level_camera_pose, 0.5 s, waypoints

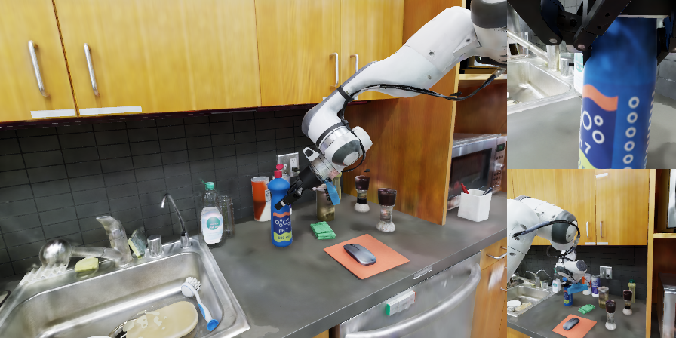R 63 294 785, -77 62 14, 19 2 98, 53. Camera 441, -2 21 98, 100 8 0
R516574446423562514519502598053

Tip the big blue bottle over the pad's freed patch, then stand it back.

R527567437436577501507505600012
